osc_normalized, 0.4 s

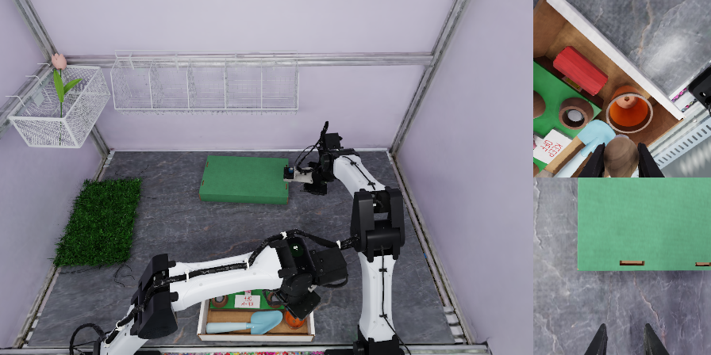R 514 -188 65, 31 41 -86, 95 -5 32, 29. L 112 -125 110, 2 -7 -100, -75 -66 3, 26. Camera -128 -54 864, 65 -1 -76, -1 -100 0

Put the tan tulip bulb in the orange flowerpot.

[-0.005, 0.002, -0.001, 0.007, -0.006, 0.003, 0.37, -0.002, 0.009, -0.079, 0.003, 0.002, -0.002, 0.59]
